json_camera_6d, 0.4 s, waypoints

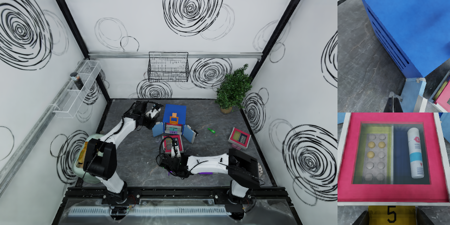R 34 269 855, -9 -4 100, 99 -7 8, 56. L -91 56 907, 39 15 91, 76 51 -41, 0. Camera 888, 1 -64 -77
{"right": {"position": [0.034, 0.269, 0.855], "rotation": [-0.065, -0.997, -0.043, 0.994, -0.068, 0.083], "gripper": 0.056}, "left": {"position": [-0.091, 0.056, 0.907], "rotation": [0.521, -0.849, -0.086, 0.758, 0.506, -0.410], "gripper": 0.000}}

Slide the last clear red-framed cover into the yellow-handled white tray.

{"right": {"position": [0.033, 0.241, 0.851], "rotation": [-0.027, -0.985, -0.172, 0.999, -0.034, 0.039], "gripper": 0.041}, "left": {"position": [-0.086, 0.061, 0.907], "rotation": [0.530, -0.844, -0.084, 0.746, 0.511, -0.427], "gripper": 0.000}}
